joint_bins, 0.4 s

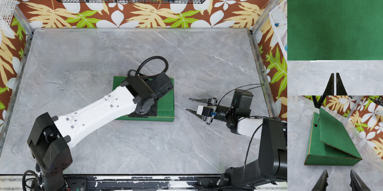R joints -10 94 27 21 -71 -75, 300 -194 86, 37 90 -24, 85 -22 48, 39. L joints -52 113 98 -69 -9 -50, 263 -1 125, 18 0 -98, -5 -100 -1, 0. Camera -4 -2 854, 41 -1 -91, -1 -100 0

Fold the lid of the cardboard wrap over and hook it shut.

128 128 128 126 128 127 110 140 145 141 131 133 138 0
